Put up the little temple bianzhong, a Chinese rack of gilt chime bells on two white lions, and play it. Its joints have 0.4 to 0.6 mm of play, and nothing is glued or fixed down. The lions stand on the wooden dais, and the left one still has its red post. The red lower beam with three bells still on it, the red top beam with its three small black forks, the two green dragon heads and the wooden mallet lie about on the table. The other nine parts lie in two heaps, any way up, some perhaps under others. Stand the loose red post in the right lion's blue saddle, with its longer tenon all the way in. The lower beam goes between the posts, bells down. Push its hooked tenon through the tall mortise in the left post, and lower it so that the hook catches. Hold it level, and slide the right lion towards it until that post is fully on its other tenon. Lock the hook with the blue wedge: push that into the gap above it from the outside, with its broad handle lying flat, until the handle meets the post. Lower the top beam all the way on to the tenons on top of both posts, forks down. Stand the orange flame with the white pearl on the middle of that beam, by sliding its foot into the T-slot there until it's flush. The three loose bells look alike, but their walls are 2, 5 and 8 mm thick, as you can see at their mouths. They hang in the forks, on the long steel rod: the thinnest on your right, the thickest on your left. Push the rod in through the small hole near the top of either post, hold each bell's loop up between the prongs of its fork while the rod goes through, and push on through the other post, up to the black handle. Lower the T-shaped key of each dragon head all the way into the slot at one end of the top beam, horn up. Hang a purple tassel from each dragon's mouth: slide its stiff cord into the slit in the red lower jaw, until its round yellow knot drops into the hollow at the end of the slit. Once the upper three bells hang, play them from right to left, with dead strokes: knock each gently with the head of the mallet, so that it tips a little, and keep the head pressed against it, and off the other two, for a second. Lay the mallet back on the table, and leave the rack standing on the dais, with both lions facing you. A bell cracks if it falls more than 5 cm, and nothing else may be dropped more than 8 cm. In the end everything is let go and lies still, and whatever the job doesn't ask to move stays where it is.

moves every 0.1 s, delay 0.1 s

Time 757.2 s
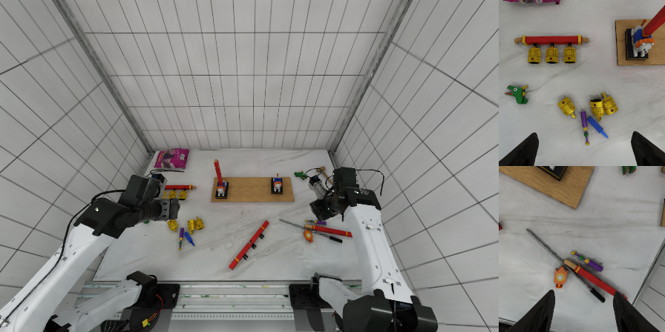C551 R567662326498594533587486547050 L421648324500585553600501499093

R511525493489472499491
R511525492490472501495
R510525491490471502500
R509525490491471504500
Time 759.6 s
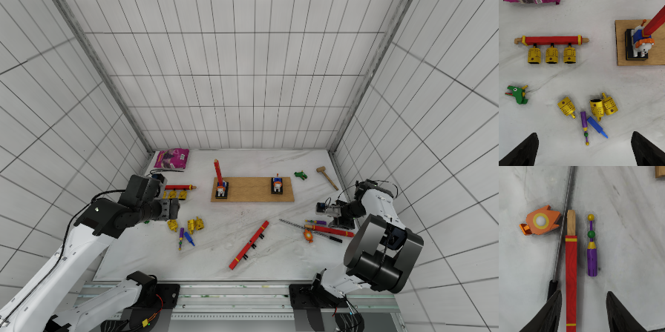C551 R581683322471595511520495598043 L421648324500585553600500499093

R494503491495501504500
R496502494497500503500
R498501496
R499501498
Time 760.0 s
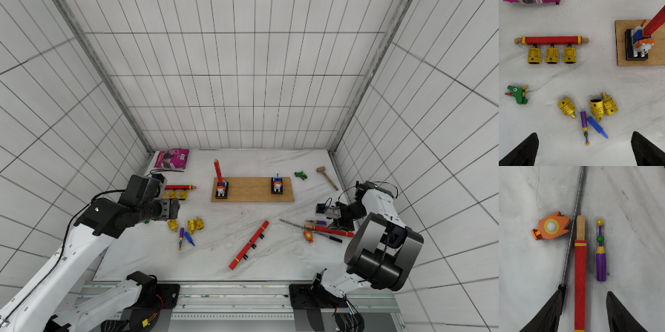C551 R580683320467594507521500598043 L421648324500584553600500499093

hold
hold
hold
R497508498500500500482
R495514497500500500482
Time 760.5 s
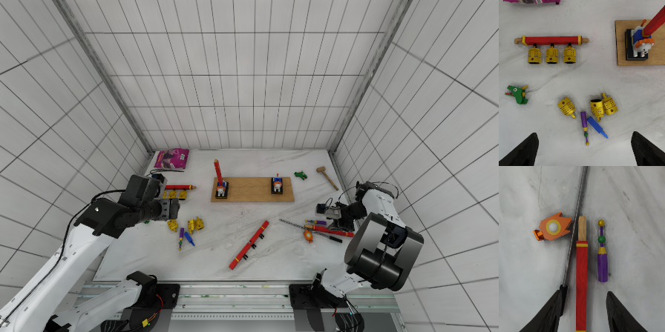C551 R579684319466594506521501598031 L421648324500584553600500499093

R494517498501500500490
R496514503
R499511506503500498500
R499510508503500498500
